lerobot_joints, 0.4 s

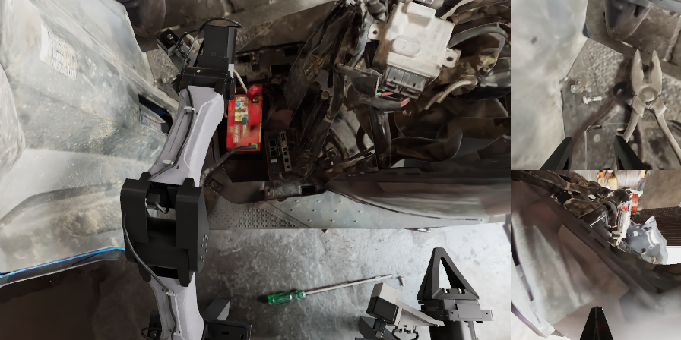R joints 13 6 18 -23 8 -84, 221 -174 215, 97 10 -20, 21 -7 98, 0. L joints -1 133 105 -37 -33 -43, 535 296 55, 35 54 -76, 77 -63 -9, 40. Camera 229 69 785, 17 8 -98, 11 -99 -6
{"right_j1.pos": 13.4, "right_j2.pos": 6.2, "right_j3.pos": 18.5, "right_j4.pos": -23.2, "right_j5.pos": 7.5, "right_j6.pos": -83.6, "right_grip.pos": 0, "left_j1.pos": -0.8, "left_j2.pos": 132.8, "left_j3.pos": 104.7, "left_j4.pos": -37.4, "left_j5.pos": -32.7, "left_j6.pos": -43.0, "left_grip.pos": 44}

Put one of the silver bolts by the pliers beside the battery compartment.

{"right_j1.pos": 13.4, "right_j2.pos": 6.2, "right_j3.pos": 18.5, "right_j4.pos": -23.2, "right_j5.pos": 7.5, "right_j6.pos": -83.6, "right_grip.pos": 0, "left_j1.pos": 0.6, "left_j2.pos": 135.9, "left_j3.pos": 106.1, "left_j4.pos": -32.1, "left_j5.pos": -35.9, "left_j6.pos": -44.3, "left_grip.pos": 45}
